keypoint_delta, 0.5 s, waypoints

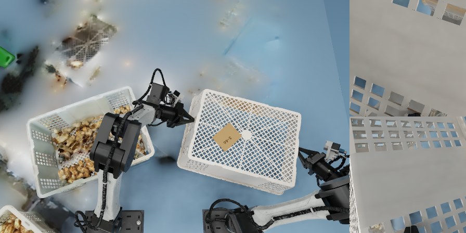R 504 865 193, -43 45 78, 39 87 -29, 0. L 77 845 313, 90 44 -7, 44 -88 15, 0. Camera 1059, 1 93 36, 100 -1 0

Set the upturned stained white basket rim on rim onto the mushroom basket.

R454454509481482496473484494 L500425481503490500505491501
